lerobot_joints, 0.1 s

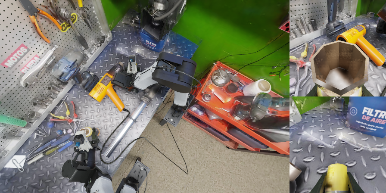R joints 17 102 39 0 58 58, 341 -278 40, 48 -75 -47, -84 -54 1, 33. L joints 5 73 15 30 47 21, 300 134 102, 67 -67 -33, -71 -71 2, 46. Camera 66 19 804, 15 -23 -96, -83 -56 0
{"right_j1.pos": 16.9, "right_j2.pos": 101.5, "right_j3.pos": 38.8, "right_j4.pos": 0.2, "right_j5.pos": 58.2, "right_j6.pos": 57.9, "right_grip.pos": 36, "left_j1.pos": 5.5, "left_j2.pos": 73.4, "left_j3.pos": 15.1, "left_j4.pos": 29.7, "left_j5.pos": 46.8, "left_j6.pos": 20.6, "left_grip.pos": 50}

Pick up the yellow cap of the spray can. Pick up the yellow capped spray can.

{"right_j1.pos": 16.9, "right_j2.pos": 101.5, "right_j3.pos": 38.8, "right_j4.pos": 0.2, "right_j5.pos": 58.3, "right_j6.pos": 57.9, "right_grip.pos": 11, "left_j1.pos": 4.9, "left_j2.pos": 72.8, "left_j3.pos": 14.8, "left_j4.pos": 30.8, "left_j5.pos": 48.4, "left_j6.pos": 20.5, "left_grip.pos": 22}
